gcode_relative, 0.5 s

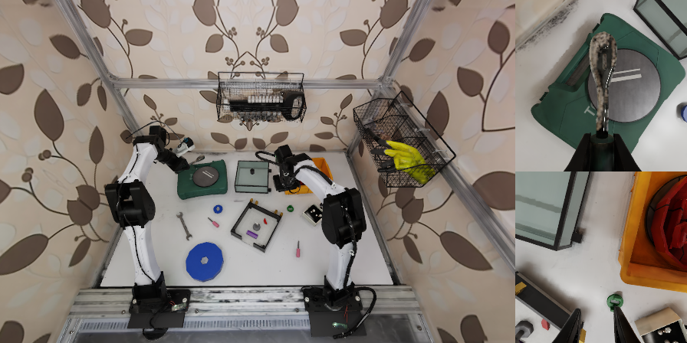R 411 -153 113, 25 7 -96, 22 -98 -1, 32. L 512 284 150, 32 -36 -87, -71 -70 3, 21. Camera -121 -35 885, 63 -1 -78, -1 -100 0

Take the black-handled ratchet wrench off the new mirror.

T1 G91 G1 X-51.4 Y38.3 Z-14.2 A-1.2 B6.8 C2.0 S31.8
T2 G91 G1 X-0.6 Y41.7 Z-7.5 A0.1 B0.3 C12.8 S10.3
